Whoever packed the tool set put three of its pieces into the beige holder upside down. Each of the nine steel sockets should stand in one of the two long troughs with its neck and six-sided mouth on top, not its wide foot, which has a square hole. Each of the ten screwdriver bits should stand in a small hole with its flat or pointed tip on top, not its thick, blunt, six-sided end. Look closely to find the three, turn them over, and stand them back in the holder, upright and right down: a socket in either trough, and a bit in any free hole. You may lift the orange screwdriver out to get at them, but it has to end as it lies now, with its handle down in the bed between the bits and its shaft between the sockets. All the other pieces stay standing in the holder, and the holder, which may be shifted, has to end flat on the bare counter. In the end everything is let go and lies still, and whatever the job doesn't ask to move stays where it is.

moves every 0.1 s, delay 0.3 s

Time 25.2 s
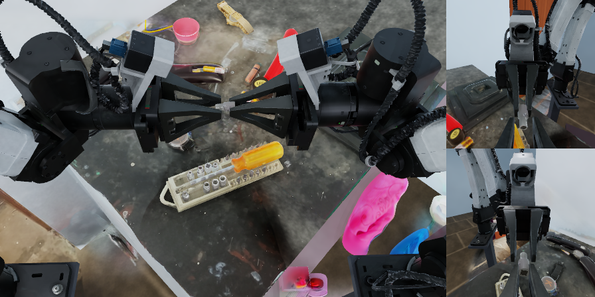C560 R504593320400502496496500600011 L502593320600501503503499400020

hold
hold
hold
L500499501500500500480
L500499501500500500480
L500499500500500500493
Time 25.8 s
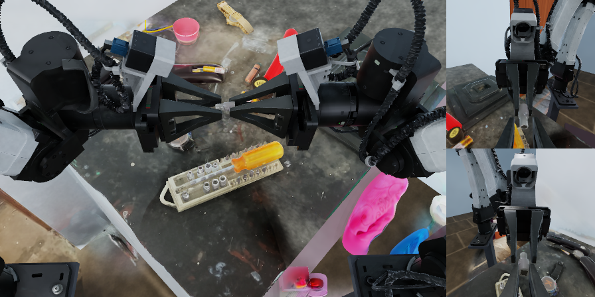C560 R504593320400502496496500600011 L502593320600501503503498400020

L500499500500500500493
L500499500501500500493
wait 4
R500500500500500500514
R500500500500500500509
R500500500500500500507
hold
hold
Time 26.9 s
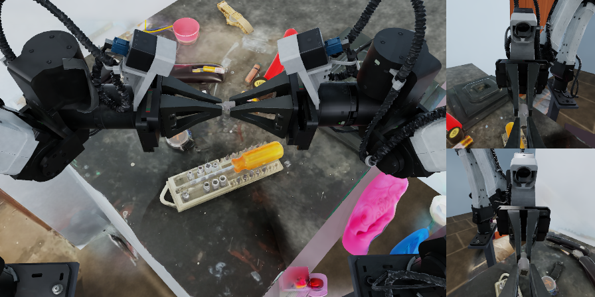C560 R504593320400502496496500600021 L502594320600502503503498400007

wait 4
R507501501500503500500
R513502501500505500500
R525502501500504498500 L500499500499499503493
R532502503500503495500 L499500500498498507493
R539503505500500488500 L499502499497496514493
R541509502498497481500 L499507499495495520493
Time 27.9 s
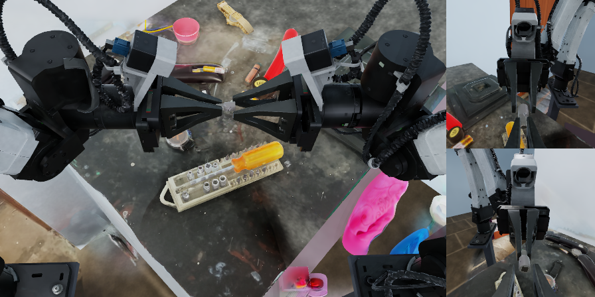C560 R507593321400502500500500600020 L502594320600502503503498400007

R542511503496494477500 L498517497492494524493
R544516501493493474500 L496528497489493528493
R539518495491494478500 L495534497488494524493
R546517494491494476500 L493535495488494525493
R551514493491493474500 L491532493489494525493
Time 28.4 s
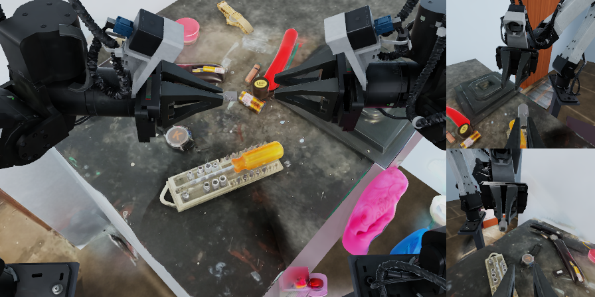C560 R521591328402517507505493600020 L503589320598517508508500400007

R542510489491493479500 L493522493492496520493
R543510489492493477500 L491519493494496520493
R542510488491492475500 L490522492493495522493
R537510487491493475500 L489525489493494525493
R533509489491494474500 L488525488492494527493
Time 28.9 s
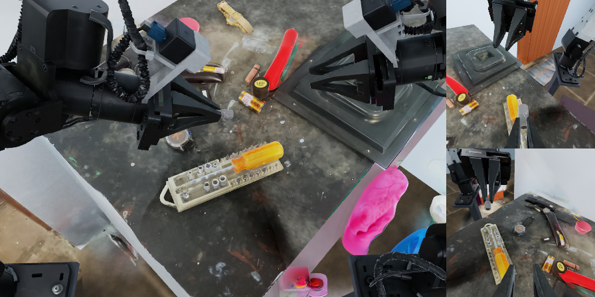C560 R535593335409542508505492600020 L501596319590542511515493401007

R526508489491495476500 L486527488492493528493
R521507491491496478500 L484529489492493529493
R515507491491498482500 L484534489491492530493
R510507491491499485500 L482539490490491531493
R505505491491499490500 L482539490490491531493
